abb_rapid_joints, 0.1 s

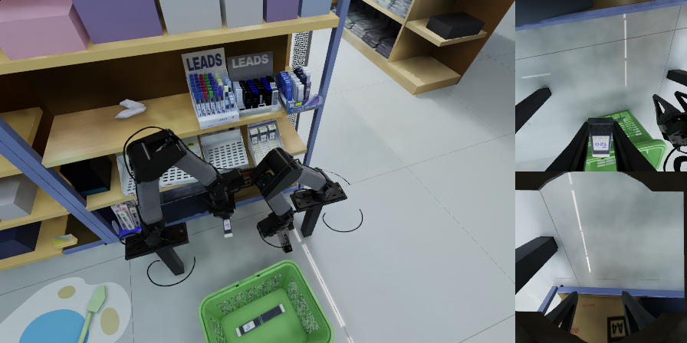R joints 103 132 25 13 14 -77, -3 -149 157, 25 -3 -97, -1 100 -3, 64. L joints -75 104 41 -22 4 -68, 65 56 270, -4 -7 -100, -12 -99 8, 32. Camera -455 80 1191, 59 -18 -79, -29 -96 0
T_ROB_R: MoveAbsJ [103.4,132.4,24.6,13.4,13.9,-77.0], vmax, fine, tool0;
T_ROB_R: g_MoveTo 63.9;
T_ROB_L: MoveAbsJ [-74.7,104.4,40.7,-22.1,4.0,-68.0], vmax, fine, tool0;
T_ROB_L: g_MoveTo 31.8;

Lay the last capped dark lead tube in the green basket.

T_ROB_R: MoveAbsJ [104.5,131.0,24.5,17.5,9.1,-77.2], vmax, fine, tool0;
T_ROB_R: g_MoveTo 64.3;
T_ROB_L: MoveAbsJ [-91.1,93.8,37.3,-33.5,4.2,-67.8], vmax, fine, tool0;
T_ROB_L: g_MoveTo 0.0;
